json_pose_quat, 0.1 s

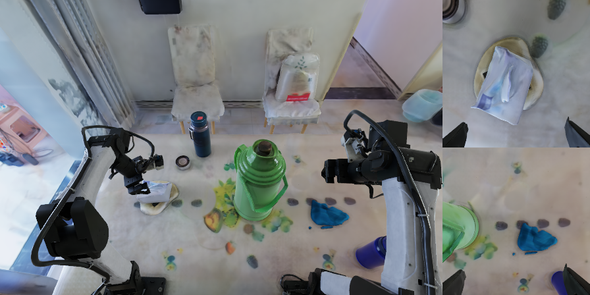R 275 -350 310, 48 -1 -88, -2 -100 1, 92. L 328 304 162, 9 -23 -97, -92 -38 1, 92. Camera -63 -13 843, 63 3 -77, 2 -100 -2
{"right": {"position": [0.275, -0.350, 0.310], "rotation": [0.005, 0.969, -0.008, 0.247], "gripper": 0.092}, "left": {"position": [0.328, 0.304, 0.162], "rotation": [0.070, 0.826, -0.551, 0.099], "gripper": 0.092}}

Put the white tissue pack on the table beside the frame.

{"left": {"position": [0.340, 0.297, 0.155], "rotation": [0.070, 0.780, -0.614, 0.099]}}
